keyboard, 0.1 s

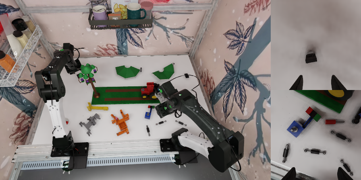R 161 761 364, -12 97 22, 89 1 46, 63. L -414 803 699, -7 94 33, 87 -10 48, 44. Camera 893, 0 83 55, 100 0 0

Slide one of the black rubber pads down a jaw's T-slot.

L> w3
